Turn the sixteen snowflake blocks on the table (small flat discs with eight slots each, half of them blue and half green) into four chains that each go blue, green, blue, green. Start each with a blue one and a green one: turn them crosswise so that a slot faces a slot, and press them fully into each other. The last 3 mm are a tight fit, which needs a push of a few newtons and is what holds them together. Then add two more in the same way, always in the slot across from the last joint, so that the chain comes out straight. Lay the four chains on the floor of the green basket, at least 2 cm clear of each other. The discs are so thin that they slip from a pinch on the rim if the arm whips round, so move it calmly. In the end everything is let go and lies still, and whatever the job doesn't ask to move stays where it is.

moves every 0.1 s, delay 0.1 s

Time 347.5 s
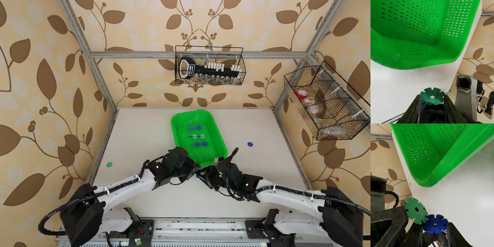C550 R511689329429557542547582467031 L512686336567566534556425536031

R500503491492497500490 L504494500502501497490
R501503492494493498490 L504494501502501497490
R499504491498495498490 L504494500502501497490
R498505491501499497490 L504494500502501497490
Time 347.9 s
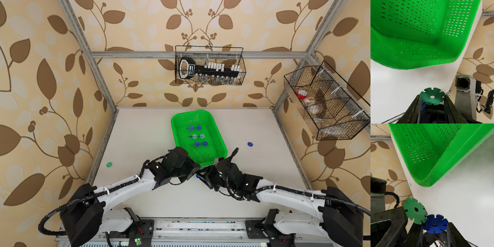C550 R511688329429558541546581465031 L512686336567566534556425536031

R498505491500498498490 L503495500502501497490
R500504492499497499490 L503495500502501497490
R500504492498496500490 L504495500502501497490
R499504491498496500490 L504495500502501497490
